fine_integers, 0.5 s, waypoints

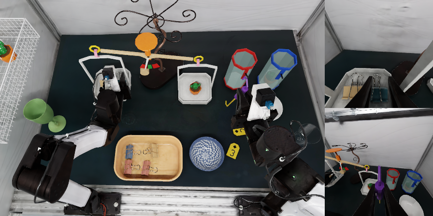R 287 -178 320, 99 15 -9, 15 -99 0, 14. L 445 223 154, 98 3 -19, 4 -100 3, 31. Camera 9 0 876, 39 7 -92, 2 -100 -7
28727,-17789,31961,-22357,-1654,-20518,1425,44461,22348,15359,-24172,-748,-19980,3051

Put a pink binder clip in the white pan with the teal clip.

28731,-17790,31971,-22346,-1643,-20525,0,36679,22122,17779,-24255,-722,-19965,3098
